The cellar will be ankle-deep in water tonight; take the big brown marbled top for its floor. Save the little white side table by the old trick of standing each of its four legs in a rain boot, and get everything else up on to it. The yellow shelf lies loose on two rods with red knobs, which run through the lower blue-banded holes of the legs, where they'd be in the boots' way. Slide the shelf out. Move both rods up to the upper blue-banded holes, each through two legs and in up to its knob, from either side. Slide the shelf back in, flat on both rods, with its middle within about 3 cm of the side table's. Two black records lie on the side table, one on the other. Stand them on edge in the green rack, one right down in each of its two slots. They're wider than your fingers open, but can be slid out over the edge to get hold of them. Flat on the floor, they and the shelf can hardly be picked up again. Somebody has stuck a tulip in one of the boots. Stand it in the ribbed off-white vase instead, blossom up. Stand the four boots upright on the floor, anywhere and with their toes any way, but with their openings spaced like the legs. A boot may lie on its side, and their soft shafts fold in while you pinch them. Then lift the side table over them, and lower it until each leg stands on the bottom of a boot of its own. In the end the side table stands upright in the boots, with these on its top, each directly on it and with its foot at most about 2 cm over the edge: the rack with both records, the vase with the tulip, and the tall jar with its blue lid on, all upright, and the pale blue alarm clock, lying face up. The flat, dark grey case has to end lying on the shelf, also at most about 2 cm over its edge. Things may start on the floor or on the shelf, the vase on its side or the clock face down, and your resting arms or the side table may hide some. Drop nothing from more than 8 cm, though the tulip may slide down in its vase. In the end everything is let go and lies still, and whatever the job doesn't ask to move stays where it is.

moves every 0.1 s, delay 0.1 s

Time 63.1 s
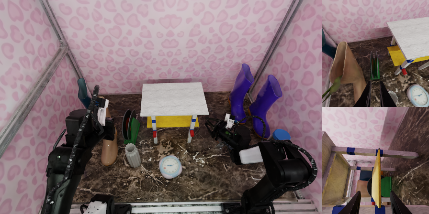C550 R556686378433506574508600500045 L451635347517548586598500481015

R489499495502494507500 L501459479513500498500
R494487496505496504500 L499475487507499498500
R495490497505497502500 L499489495503498499500
R495495497502498501500 L498495497
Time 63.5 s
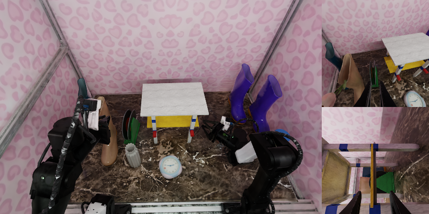C550 R553689378429502571501600498044 L452623340519535592598501479015

R496497498 L498496498
R497499498 L497496498
R498500499 L497496498
L498496498
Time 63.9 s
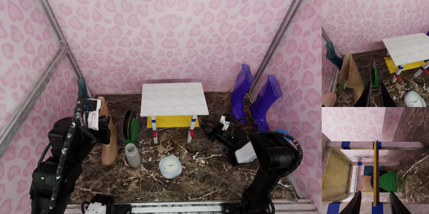C550 R552688377428500569500600500044 L452623340519535592598501480015

L499496498
L500496498
L500498499
hold
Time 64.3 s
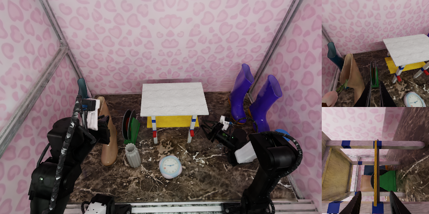C550 R552688377428500569500600500044 L451622340518534592598501481015

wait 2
R496502505
R491502510
R487501515
R487501518
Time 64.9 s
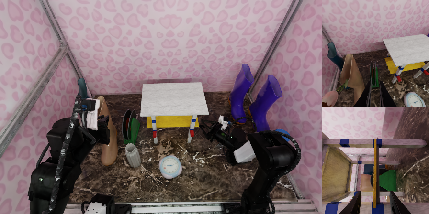C550 R550688378426500568500600500044 L451622340518534592598500481015

R489502518
R490504518498502500500
R490504518
R489503517
